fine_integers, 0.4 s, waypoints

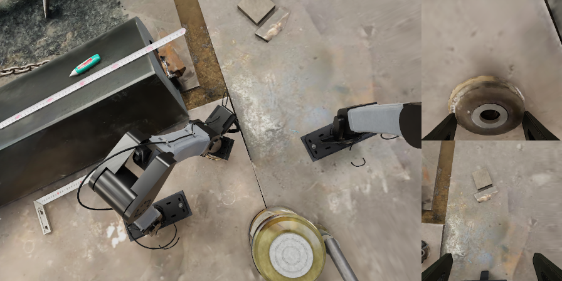R 271 -349 415, 48 -2 -88, -3 -100 1, 92. L 133 50 24, 1 -1 -100, -67 -74 0, 73. Camera -3 -10 855, 19 8 -98, -40 -90 -15
27101,-34864,41489,30288,-420,7765,9220,13330,5042,2362,29209,-11345,178,7333

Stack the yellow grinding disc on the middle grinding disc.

27111,-34858,41504,30285,-422,7778,9220,13153,5495,2149,29322,-11399,147,3221
